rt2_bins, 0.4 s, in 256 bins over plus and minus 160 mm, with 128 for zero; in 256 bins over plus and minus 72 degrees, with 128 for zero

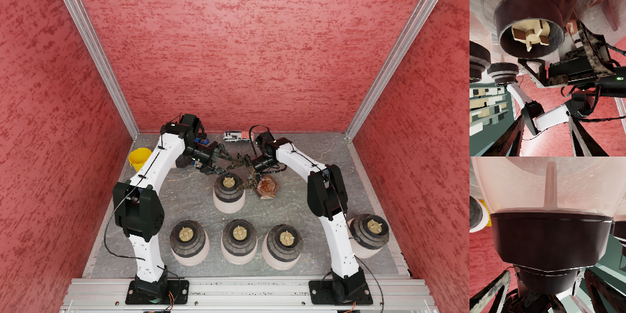R 362 52 152, -37 89 -28, -92 -39 -3, 94. L 349 71 245, -8 -84 -54, 96 -22 19, 55. Camera -116 59 882, 62 -1 -78, 0 -100 1

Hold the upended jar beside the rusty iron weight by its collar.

0 124 138 127 128 128 131 1 127 122 127 152 115 119 172
